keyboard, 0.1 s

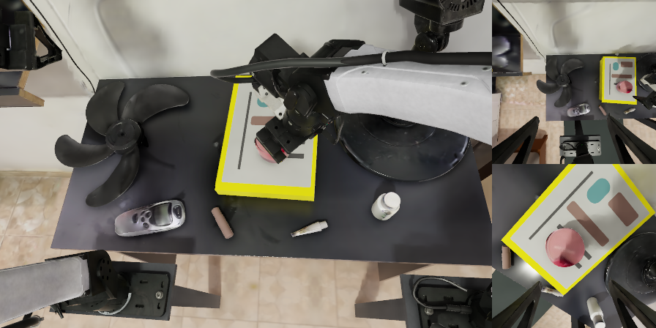R 24 559 308, -12 97 23, 78 -5 62, 92. L -331 292 306, 5 86 50, 100 -1 -8, 92. Camera 715, -11 91 41, 99 12 0

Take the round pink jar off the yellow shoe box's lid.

R> a2 f2
